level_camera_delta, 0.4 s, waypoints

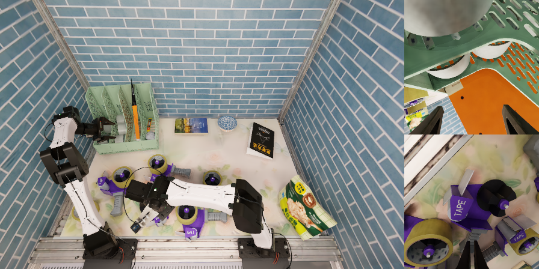R -162 751 246, -19 97 16, -75 -25 61, 5. L -454 736 630, 63 63 46, -19 -44 88, 71. Camera 880, 1 77 64, 100 -1 0

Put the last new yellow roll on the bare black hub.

R500500500500500500499 L509475363504544534474
